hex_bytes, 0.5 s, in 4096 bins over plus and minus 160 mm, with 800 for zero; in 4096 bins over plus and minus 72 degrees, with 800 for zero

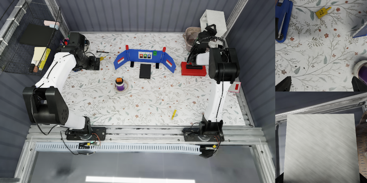R 423 668 768, 58 -3 82, -15 98 14, 80. L -268 688 528, 1 91 42, 100 0 -4, 90. Camera 840, -1 88 47, 100 1 0

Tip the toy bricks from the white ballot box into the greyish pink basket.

7EB7C380A81E7F981291F800800800800800800000
